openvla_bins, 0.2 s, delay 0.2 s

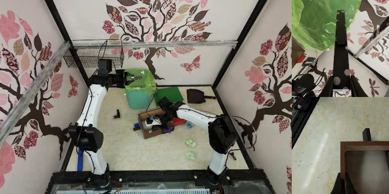R 47 207 834, -61 66 44, -31 -71 64, 7. L -83 -111 783, 69 -14 71, -1 -98 -18, 28. Camera 889, -1 -64 -76

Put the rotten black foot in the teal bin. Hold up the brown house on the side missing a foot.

128 128 128 128 128 128 0 127 128 133 121 126 127 0
